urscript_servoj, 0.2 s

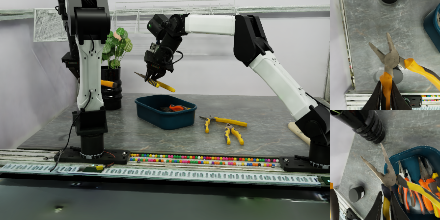R joints 55 138 139 -55 -2 39, 342 192 156, 30 50 -81, 36 -85 -39, 15. L joints 26 74 69 -72 6 26, 234 396 168, 24 1 -97, -1 -100 -1, 18. Camera -854 29 394, 96 8 -28, 9 -100 0
servoj([0.9671, 2.4031, 2.4251, -0.9608, -0.0349, 0.6759]) # right
rq_move(215) # right
servoj([0.4594, 1.2960, 1.2040, -1.2500, 0.1052, 0.4592]) # left
rq_move(207) # left

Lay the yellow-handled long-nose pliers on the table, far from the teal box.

servoj([0.9617, 2.4026, 2.4165, -0.9681, -0.0367, 0.6793]) # right
rq_move(255) # right
rq_move(255) # left
